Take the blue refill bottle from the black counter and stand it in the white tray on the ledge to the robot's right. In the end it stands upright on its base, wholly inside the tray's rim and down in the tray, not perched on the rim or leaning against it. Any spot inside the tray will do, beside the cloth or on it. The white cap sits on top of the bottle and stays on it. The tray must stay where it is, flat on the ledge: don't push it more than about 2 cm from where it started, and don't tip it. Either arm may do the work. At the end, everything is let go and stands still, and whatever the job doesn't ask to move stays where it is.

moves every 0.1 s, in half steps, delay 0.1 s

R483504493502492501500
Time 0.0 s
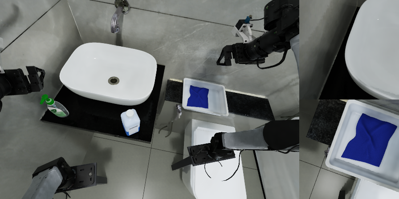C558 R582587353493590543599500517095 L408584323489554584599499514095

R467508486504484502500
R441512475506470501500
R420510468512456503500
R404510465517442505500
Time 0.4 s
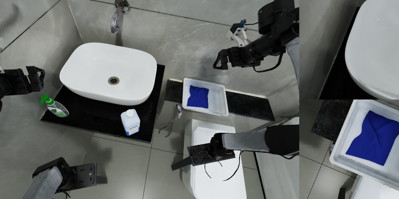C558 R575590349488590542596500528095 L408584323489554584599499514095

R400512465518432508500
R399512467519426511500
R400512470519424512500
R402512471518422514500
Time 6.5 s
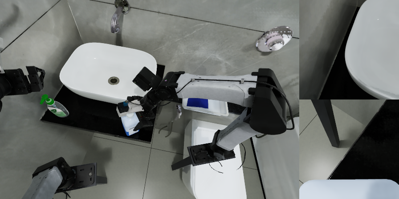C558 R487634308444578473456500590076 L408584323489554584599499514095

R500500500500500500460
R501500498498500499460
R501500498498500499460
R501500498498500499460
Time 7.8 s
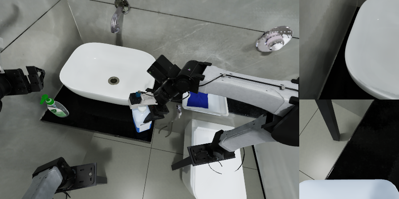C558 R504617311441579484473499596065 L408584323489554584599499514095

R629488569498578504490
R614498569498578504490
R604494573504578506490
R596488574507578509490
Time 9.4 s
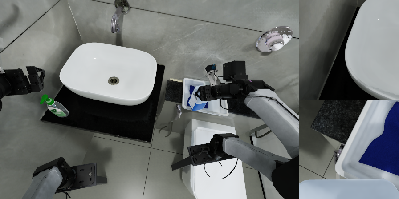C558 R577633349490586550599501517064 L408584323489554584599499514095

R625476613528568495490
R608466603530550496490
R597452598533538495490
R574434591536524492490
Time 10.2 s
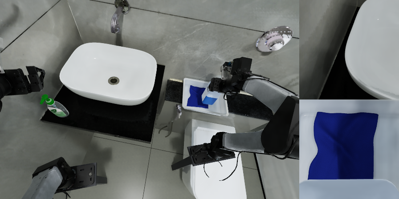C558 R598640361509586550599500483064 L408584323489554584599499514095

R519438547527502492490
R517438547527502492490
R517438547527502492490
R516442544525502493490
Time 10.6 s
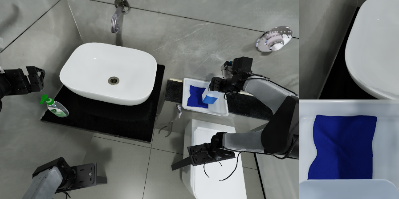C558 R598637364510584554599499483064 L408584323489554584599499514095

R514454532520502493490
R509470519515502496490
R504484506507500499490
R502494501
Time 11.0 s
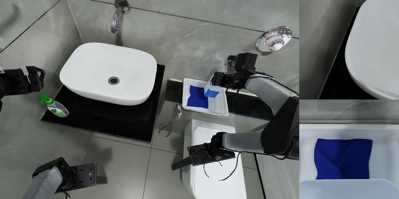C558 R600632368511579560598499483064 L408584323489554584599499514095

hold
hold
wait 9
R515510505
R532518507
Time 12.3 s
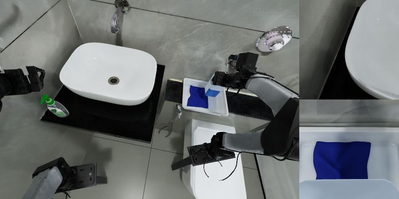C558 R601632367512579560598499482064 L408584323489554584599499514095

R562534518
R581544530
R585552539
R582552546505494498490
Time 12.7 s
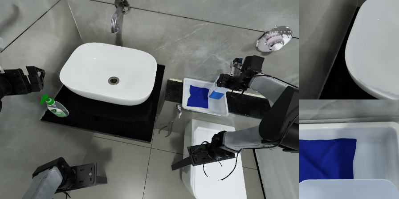C558 R615641369513582556598499478064 L408584323489554584599499514095

R558566542510492498490
R540582539510490498490
R517586527510490498490
R499592513506492501490
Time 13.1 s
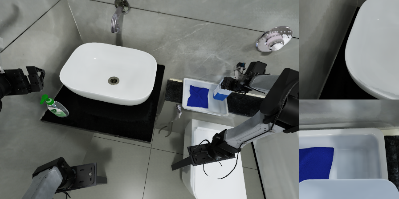C558 R623650374514580558598498479064 L408584323489554584599499514095

R489582504504494502490
R489568504506494502490
R491548505506496501490
R490540502506496501490
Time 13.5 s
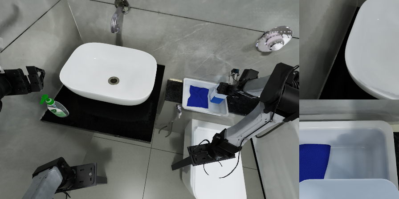C558 R623661374513580559598498480064 L408584323489554584599499514095

R490532498
R487532494
R485528489
R483528488498496506490
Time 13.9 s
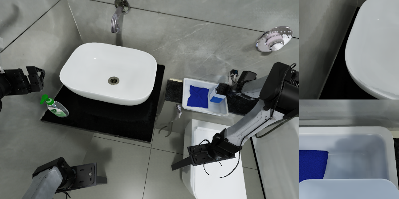C558 R624662376514578561598497480064 L408584323489554584599499514095

R484528487496496505490
R484528487496496505490
R484528487496498505490
R484528487495498507490
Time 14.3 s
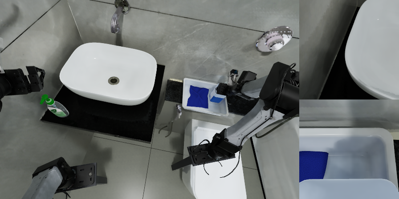C558 R624662376514577562598497481064 L408584323489554584599499514095

R484524487495498507531
R489516491498498506531
R493506495499498502526
R492514488494500504500
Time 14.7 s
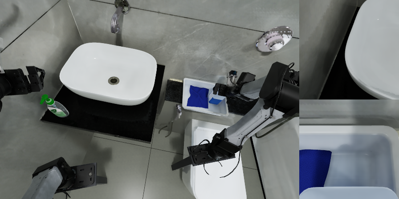C558 R623663376513576564598498482094 L408584323489554584599499514095

R491518481491502505500
R493518482491502505500
R494516484492502503500
R496512489493500501500
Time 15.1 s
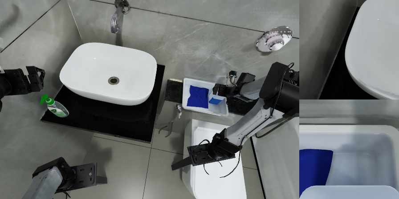C558 R622664375512577562598499482094 L408584323489554584599499514095

R497508492
R499506493
R502504496
hold
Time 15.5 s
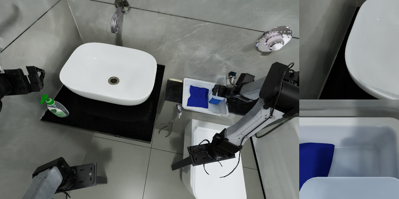C558 R622665374511579561598500482094 L408584323489554584599499514095

R501490492
R498480484
R495456467
R496428459
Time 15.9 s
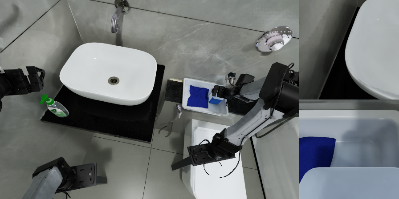C558 R620665371510580559598500482094 L408584323489554584599499514095

R497396451
R494384443
R488396442
R482412446496496505500
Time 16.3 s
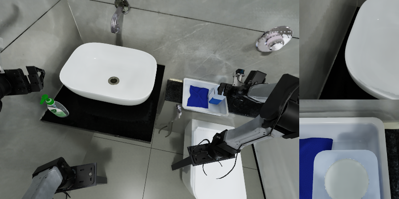C558 R621646364515577563598497480094 L408584323489554584599499514095

R483438460493496506500
R487446475496496505500
R492462488
R495472496
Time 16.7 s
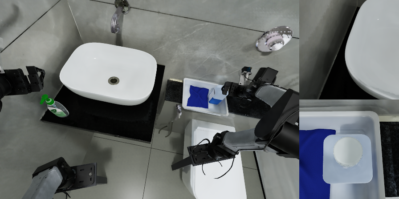C558 R619640358513580559598498481094 L408584323489554584599499514095

R499476502
R501474507506498501500
R504472511509498500500
R505470513510498498500
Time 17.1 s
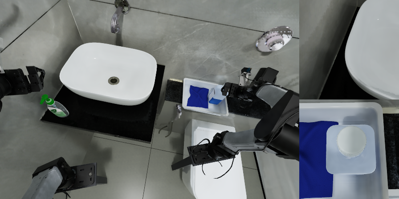C558 R618641357511581557598500481094 L408584323489554584599499514095

R505472513508498497500
R502478510506498496500
R500490504
hold
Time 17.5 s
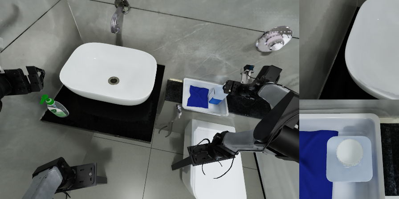C558 R619637359512579561598499481094 L408584323489554584599499514095

hold
hold
R498504499
hold
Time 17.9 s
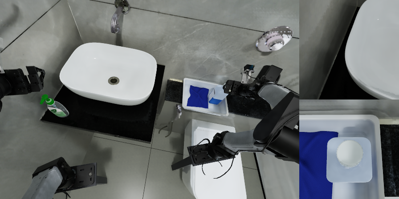C558 R619637359512579561598499482094 L408584323489554584599499514095

hold
hold
hold
hold
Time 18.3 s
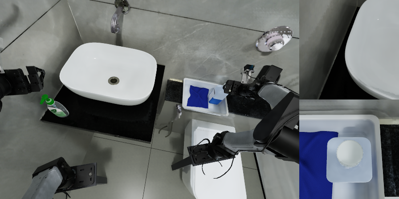C558 R619637359512579561598499482094 L408584323489554584599499514095

hold
hold
hold
hold
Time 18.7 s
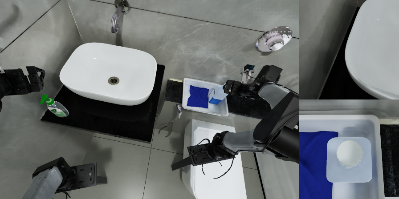C558 R619637359512579561598499482094 L408584323489554584599499514095

hold
hold
hold
hold
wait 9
done
